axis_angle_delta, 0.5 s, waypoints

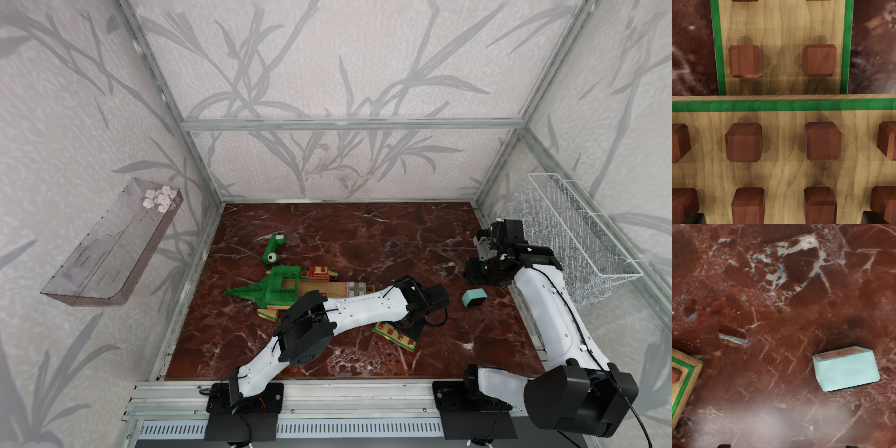R 268 -337 189, 36 -3 -93, -9 -100 0, 51. L 174 -129 69, 15 -8 -99, -51 -86 0, 68. Camera -116 56 886, 64 0 -77, -1 -100 -1

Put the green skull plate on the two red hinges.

right position: 0.0 0.0 0.0; gripper: 5.0
left position: 0.2 0.0 -0.6; rotation: 0.94 0.34 0.00 0.1; gripper: 6.8
